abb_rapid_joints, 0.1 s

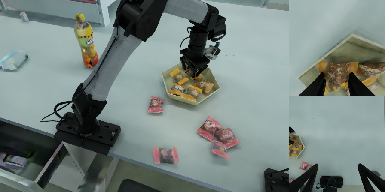R joints -12 76 97 -85 -5 -12, 271 -353 307, 45 1 -89, 2 -100 0, 95. L joints -37 132 106 -65 0 7, 352 46 27, 0 1 -100, -70 -72 0, 46. Camera -279 25 551, 64 22 -73, 32 -95 -1
T_ROB_R: MoveAbsJ [-12.2,76.5,97.0,-84.5,-5.4,-12.1], vmax, fine, tool0;
T_ROB_R: g_MoveTo 94.5;
T_ROB_L: MoveAbsJ [-37.0,131.8,106.0,-64.8,-0.2,7.1], vmax, fine, tool0;
T_ROB_L: g_MoveTo 45.7;

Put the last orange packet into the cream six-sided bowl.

T_ROB_R: g_MoveTo 94.6;
T_ROB_L: g_MoveTo 59.6;
